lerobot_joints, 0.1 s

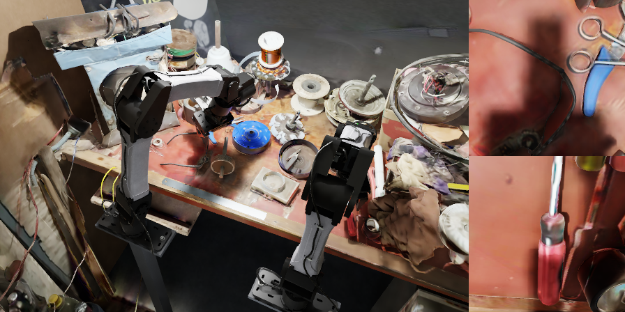R joints -1 98 66 -62 16 -23, 277 -277 70, -9 -25 -96, 40 -90 20, 41. L joints -20 104 80 -66 -24 -82, 338 182 107, 14 39 -91, 88 -47 -7, 52. Camera -400 -253 999, 58 27 -77, 43 -90 0
{"right_j1.pos": -1.4, "right_j2.pos": 97.9, "right_j3.pos": 66.1, "right_j4.pos": -62.0, "right_j5.pos": 15.6, "right_j6.pos": -23.4, "right_grip.pos": 45, "left_j1.pos": -20.5, "left_j2.pos": 104.2, "left_j3.pos": 80.1, "left_j4.pos": -65.7, "left_j5.pos": -23.9, "left_j6.pos": -82.0, "left_grip.pos": 57}

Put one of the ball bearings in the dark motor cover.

{"right_j1.pos": -1.4, "right_j2.pos": 97.9, "right_j3.pos": 66.1, "right_j4.pos": -62.0, "right_j5.pos": 15.6, "right_j6.pos": -23.4, "right_grip.pos": 46, "left_j1.pos": -15.9, "left_j2.pos": 102.0, "left_j3.pos": 78.7, "left_j4.pos": -70.1, "left_j5.pos": -26.9, "left_j6.pos": -93.5, "left_grip.pos": 62}
